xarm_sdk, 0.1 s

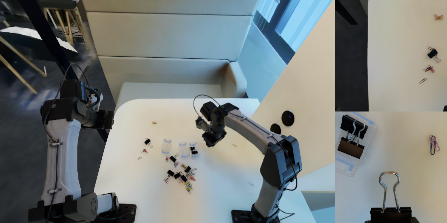R 307 -132 123, -2 -1 -100, 64 -77 -1, 32. L 276 357 316, 47 0 -88, 2 -100 1, 92. Camera -87 72 846, 63 2 -78, 5 -100 1
right.set_servo_cartesian([306.7, -131.9, 122.7, -179.6, 1.2, 39.8])
right.set_gripper_position(297)
left.set_servo_cartesian([275.9, 356.7, 315.7, 179.3, -28.2, 1.7])
left.set_gripper_position(850)

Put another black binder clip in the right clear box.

right.set_servo_cartesian([302.2, -95.1, 133.0, -179.6, 0.0, 25.4])
right.set_gripper_position(244)
left.set_servo_cartesian([276.0, 356.7, 316.0, 179.3, -28.3, 1.7])
